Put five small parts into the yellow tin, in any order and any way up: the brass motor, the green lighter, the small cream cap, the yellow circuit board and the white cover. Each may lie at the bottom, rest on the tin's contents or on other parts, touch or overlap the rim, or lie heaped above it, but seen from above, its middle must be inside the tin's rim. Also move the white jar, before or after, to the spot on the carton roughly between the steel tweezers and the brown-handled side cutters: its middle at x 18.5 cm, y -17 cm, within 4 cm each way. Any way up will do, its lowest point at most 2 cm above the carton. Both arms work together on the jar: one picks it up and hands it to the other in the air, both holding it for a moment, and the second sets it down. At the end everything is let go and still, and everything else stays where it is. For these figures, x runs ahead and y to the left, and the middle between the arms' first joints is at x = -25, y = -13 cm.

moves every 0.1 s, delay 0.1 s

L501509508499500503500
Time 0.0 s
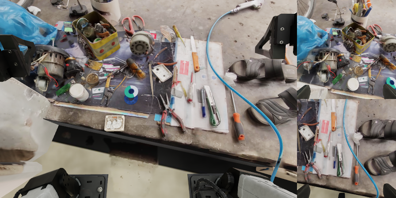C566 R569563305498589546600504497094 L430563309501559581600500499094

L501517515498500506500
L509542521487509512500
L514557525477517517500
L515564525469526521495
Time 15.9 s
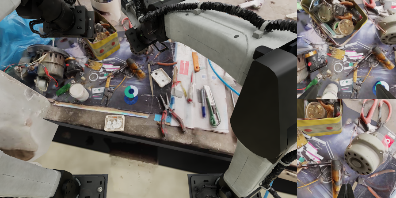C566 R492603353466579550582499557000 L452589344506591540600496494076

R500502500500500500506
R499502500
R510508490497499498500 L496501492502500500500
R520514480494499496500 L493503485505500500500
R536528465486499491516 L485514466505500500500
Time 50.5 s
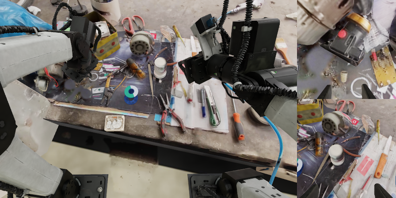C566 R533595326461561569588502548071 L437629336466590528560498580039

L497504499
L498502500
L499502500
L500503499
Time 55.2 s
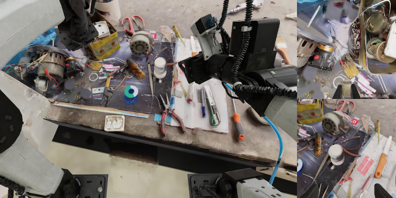C566 R533595326461561569588502548071 L445602357473587542582498557011

L525516561498519500500
L523524552499514499500
L519521536500509498500
L516513531502506497500
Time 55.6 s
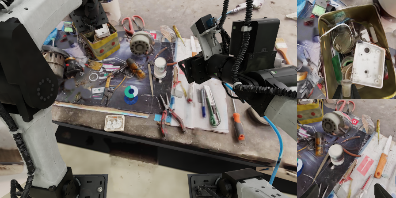C566 R533595326461561569588502548071 L450610373477588542588501547011

L513507520502504497500
L510505513502504497500
L508501508502504497500
L507497508502504497500
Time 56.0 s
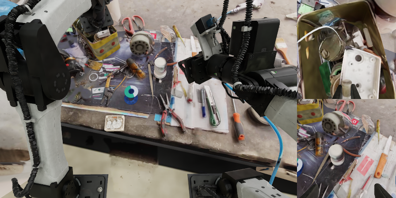C566 R533595326461561569588502548071 L452616378477588542589502546011

L507497507502504497500
L507497507502504497500
L507497507502504497500
L507497507502504497500
L506497506502503497500
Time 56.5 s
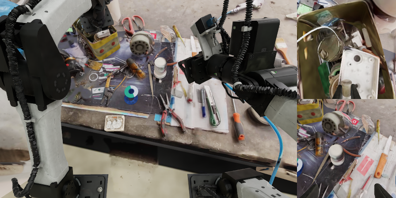C566 R533595326461561569588502548071 L452616378478588542589501545011

L505496505502502498500
L503495504
L501496503
L500498502
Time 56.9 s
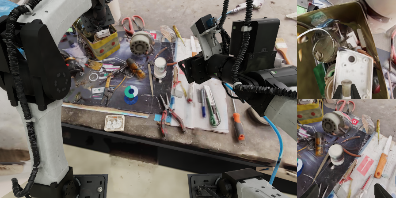C566 R533595326461561569588502548071 L454615379481588544590498543011

hold
hold
hold
L499500500500500500514
L499500500500500500513
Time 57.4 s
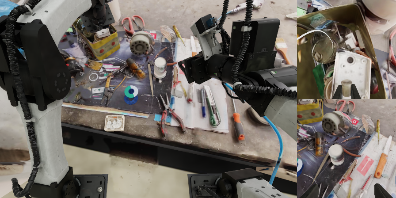C566 R533595326461561569588502548071 L454615380481588544591498542015

L500499500500500500509
L500498500
L497491487496496501500
L495484474492493501500
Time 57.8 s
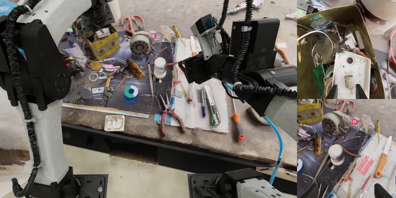C566 R533595326461561569588502548071 L454615380481587545591498542024

L497472458492482502500
L499462444494472502500
L502463440500464503512
L503463440507460503512
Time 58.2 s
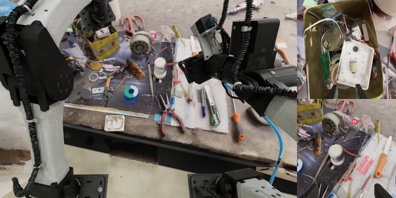C566 R533595326461561569588502548071 L456611373476590537584500554026

L497478444514457504523
L491499446517455506517
L483527454515459508516
L481545467515464509508
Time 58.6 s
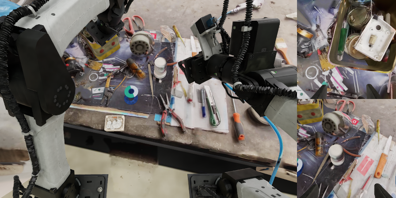C566 R533595326461561569588502548071 L460611358461587532560497580053

L481543479512476508500
L482537487508485507500
L484530489503492507500
L485528486497496508500
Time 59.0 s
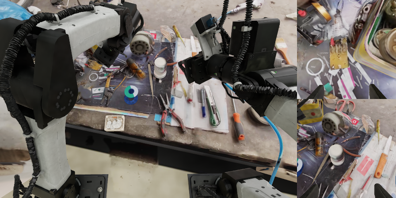C566 R533595326461561569588502548071 L458626351452583529542493590058

L486519486496497507500
L487510487497497507500
L488503488498497506500
L487501488498498506500
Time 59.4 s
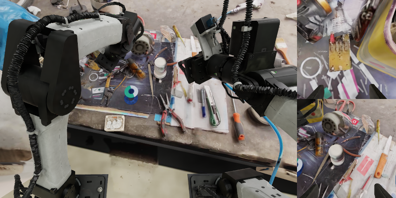C566 R533595326461561569588502548071 L457631351451582528541494591058

L487501487497498507500
L487501487497498507500
L489498490498498506500
L492497492498498504500
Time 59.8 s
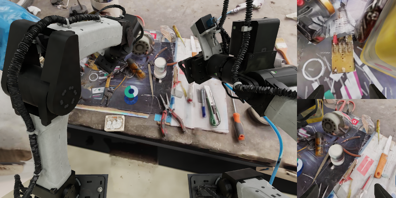C566 R533595326461561569588502548071 L456633350448581527541495591058

L494497494498499502500
L496497495
L498497496
L499497497
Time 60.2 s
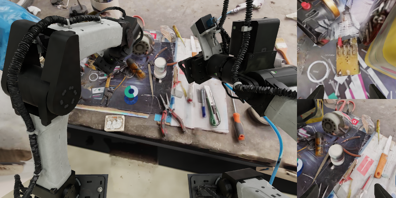C566 R533595326461561569588502548071 L454633348446580526540498592058

L500497499
L500497500
L501497501
L501497501
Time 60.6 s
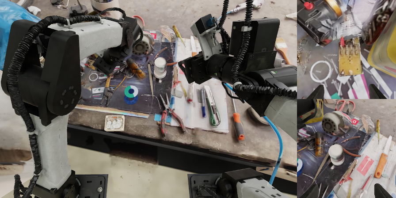C566 R533595326461561569588502548071 L454633348445580525540499592058

L501497501
L501497501
L501497501
L501497501
L501497501
L501498501
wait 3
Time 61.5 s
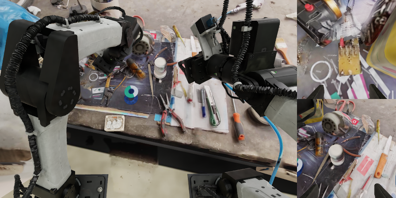C566 R533595326461561569588502548071 L454632348445580525540498592058

hold
L499506504501499500500
L496511508502497499500
L494518510502497499500
L491524512502497499500
L490528512501497499500
L491532509
L493533505497499501500
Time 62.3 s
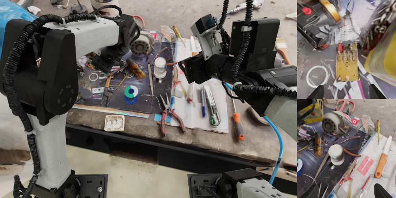C566 R533595326461561569588502548071 L452632350446580526537495593058

L494531501496499501500
L496528500496500501500
L496525500497500501500
L497523501497500501500
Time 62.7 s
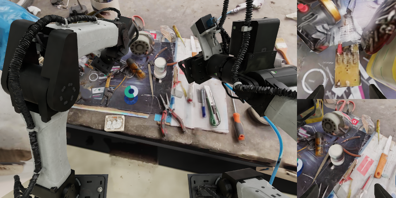C566 R533595326461561569588502548071 L451635350445580526537495593058

L497523501497500501500
L497522501497500501500
L497522501
L497519501
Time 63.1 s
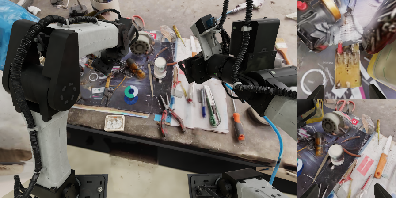C566 R533595326461561569588502548071 L451637350445580525537496593058

L498512501
L500504502
L500503501
L500503501500500499495
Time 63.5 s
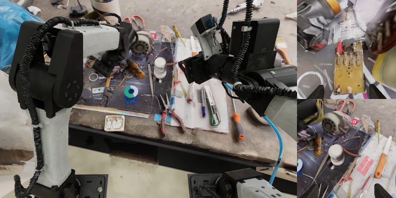C566 R533595326461561569588502548071 L450640350444580524537498593058

L500503501500500499495
L500502500500500499492
L501503499500500499494
L501503499
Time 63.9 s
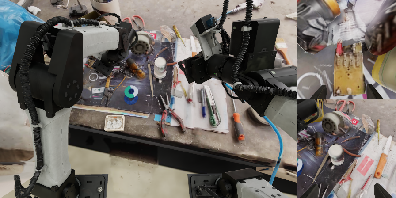C566 R533595326461561569588502548071 L450640351444579524537498593051

L501502498
L501502498
L501502498
L501502498499500499495
L501502498499500499495
L501502498499500499492
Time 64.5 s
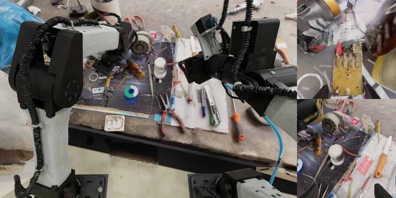C566 R533595326461561569588502548071 L449640351444579524537498593046

L502502498499500499492
L502502498499500499492
L502502498499500499492
L502502499499500499495
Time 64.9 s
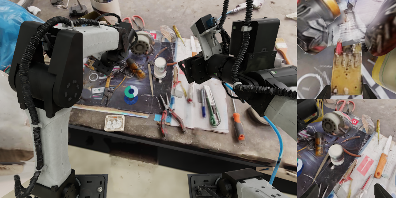C566 R533595326461561569588502548071 L449640351444579524537498593041

L502502499499500499495
L501502499499500499506
L501502500
L501502500
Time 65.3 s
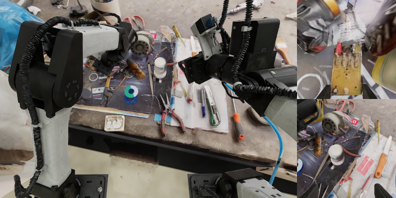C566 R533595326461561569588502548071 L449640351444579524537498593041

L501502500
L501501500
L501501500
L502501500
L501502500
L501502500
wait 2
L501501500
hold
L505490489497499500500
L508480478493498501500
L521460469491503500500
L531440461489508499500
L540418463490520496500
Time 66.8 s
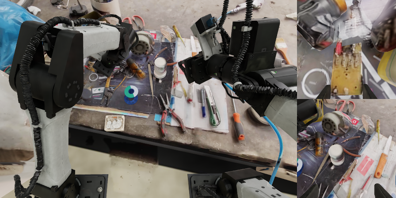C566 R533595326461561569588502548071 L452640346445581519537503593041

L540398472495529494500
L523393491501533494500
L507401502503534496500
L493423526506536500500
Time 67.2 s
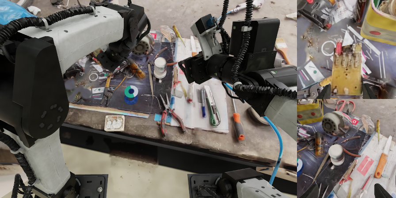C566 R533595326461561569588502548071 L465617340460588527559502581041

L484437547509537501500
L476454571513536503500
L476461587518536503500
L486477582517528504500
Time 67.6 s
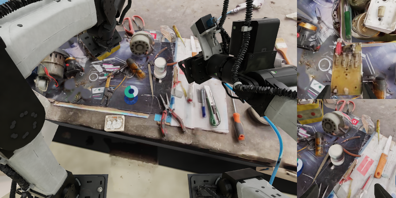C566 R533595326461561569588502548071 L459609350474589537581500558041

L495496571513520505500
L503504552509510505500
L506501539508504504500
L504491528509501503500
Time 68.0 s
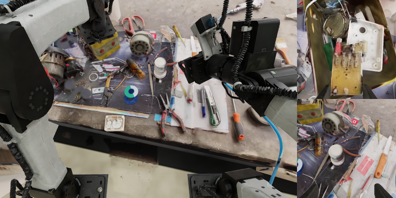C566 R533595326461561569588502548072 L455616368480588544590499544041

L502493518507500503500
L501491513506500503500
L501490511506500503500
L501490510505500503500
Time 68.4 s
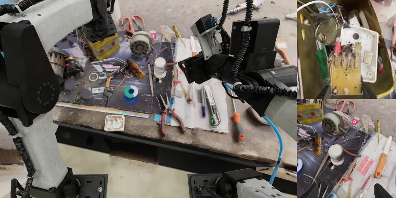C566 R533595326461561569588502548072 L456617371481587546590497543041

L501490510505500503500
L500490509505500503500
L500490509505500503500
L500490509505500503500
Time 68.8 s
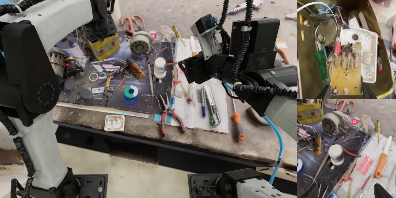C566 R533595326461561569588502548072 L456617371481586546590497543041

L500490507504500503500
L500490505503500503500
L499490503503500502500
L499490502
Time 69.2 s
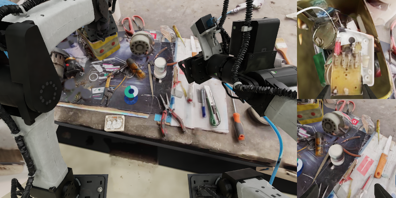C566 R533595326461561569588502548072 L456617373479585548591498542041

L499491502
L499492501
L500492501
L500493501
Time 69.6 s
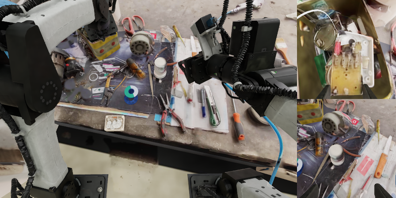C566 R533595326461561569588502548072 L456617373478585548591499542041

L500493500
L501493500
L500494500
L500494500
L500494500
L500494500
L500494500
L500495500
L500495500
L500496500
hold
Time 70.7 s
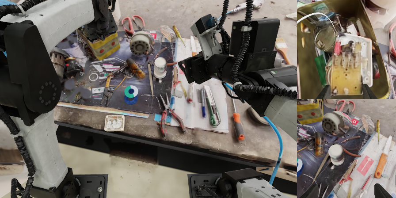C566 R533595326461561569588502548072 L456615373478584549590498543041

hold
hold
hold
L500501500499500500514
L500501500499500500514
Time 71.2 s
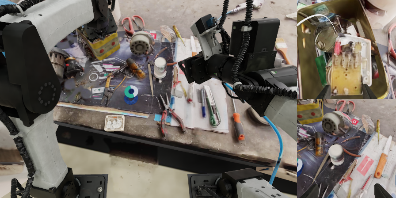C566 R533595326461561569588502548072 L456615373479584550590498542043

L500500500499500500509
L500501499
L502494493496507500500
L504486488493514500500
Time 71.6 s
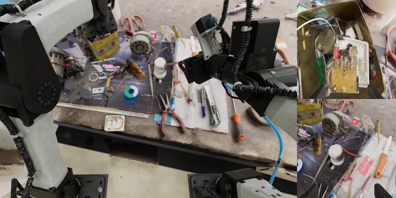C566 R533595326461561569588502548072 L456614374479583551591497542054

L495467478494526500500
L487449472496534499500
L473446468499524499500
L464456468500511500500
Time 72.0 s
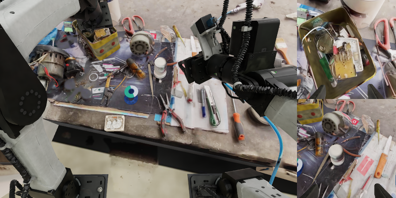C566 R533595326461561569588502548072 L454600370490583554597498522054

L478489475496505500500
L493516483492504500500
L501529489490504499500
L503529491490503499500
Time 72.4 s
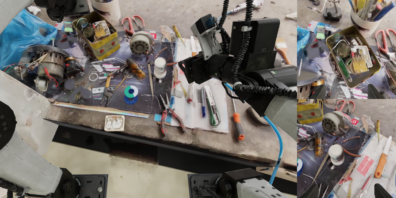C566 R533595326461561569588502548072 L445586366490579560598498519054

L502525493492503498500
L502524494492502498500
L502522495493502498500
L502517497495501499500
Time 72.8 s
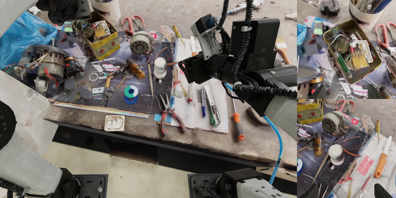C566 R533595326461561569588502548072 L446589364492582557599498517054

L501514499496501500500
L500511500
L499507501
L499503501
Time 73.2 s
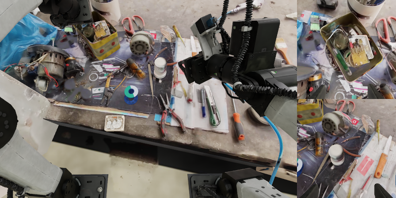C566 R533595326461561569588502548072 L447593363493584554599498515054

hold
L499498501
L499498501
L499498501
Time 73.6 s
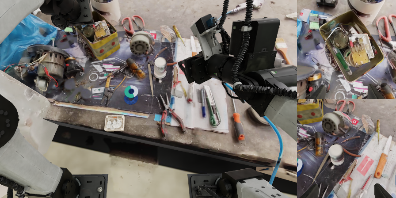C566 R533595326461561569588502548072 L447593363493584553599498515054

L499498501
L499498501
L499498501
L499498501
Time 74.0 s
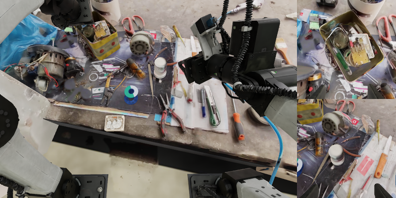C566 R533595326461561569588502548072 L447593363493584553599498515054

L500498501
hold
hold
L500498501
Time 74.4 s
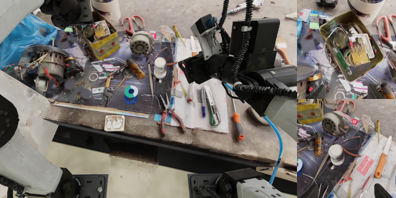C566 R533595326461561569588502548072 L447593363493584553599498515054

hold
L500498501
L500498501
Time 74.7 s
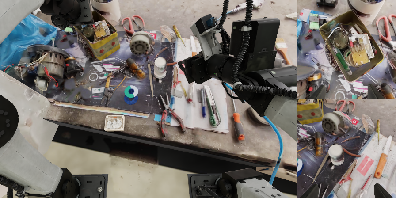C566 R533595326461561569588502548072 L447593363493584553599498515054

done
